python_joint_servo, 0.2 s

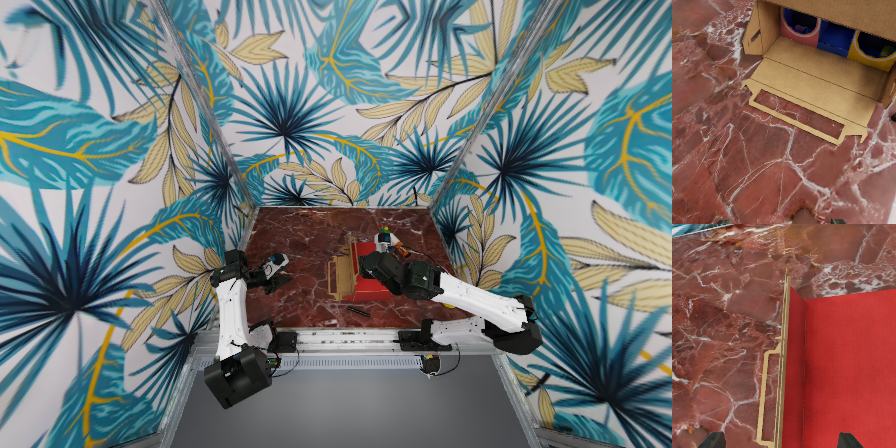R joints 67 71 75 -55 36 57, 213 -60 293, 73 26 -64, 8 -95 -30, 52. L joints 24 56 50 -74 56 79, 196 235 213, 41 -72 -56, -87 -50 0, 44. Camera -105 62 890, 63 -2 -78, -1 -100 2
right.servo_j([1.171, 1.232, 1.315, -0.955, 0.620, 0.997])
right.gripper.move(0.052)
left.servo_j([0.418, 0.975, 0.876, -1.296, 0.984, 1.370])
left.gripper.move(0.044)

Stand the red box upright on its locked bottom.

right.servo_j([1.225, 1.213, 1.239, -0.902, 0.714, 1.085])
left.servo_j([0.418, 0.975, 0.878, -1.297, 0.984, 1.370])
